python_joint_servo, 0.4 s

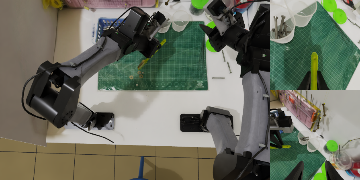R joints -12 59 54 -37 -37 -46, 304 -185 235, 69 48 -53, 67 -71 23, 40. L joints -34 92 56 -20 23 0, 287 -37 84, 20 -59 -78, -69 -65 32, 12. Camera -13 -8 844, 16 7 -98, 2 -100 -6
right.servo_j([-0.210, 1.030, 0.937, -0.649, -0.653, -0.799])
right.gripper.move(0.040)
left.servo_j([-0.590, 1.611, 0.970, -0.349, 0.400, -0.005])
left.gripper.move(0.012)

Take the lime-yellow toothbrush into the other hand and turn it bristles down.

right.servo_j([-0.165, 0.991, 0.740, -0.293, -0.879, -1.015])
left.servo_j([-0.500, 1.468, 0.767, -0.031, 0.598, -0.355])
left.gripper.move(0.000)
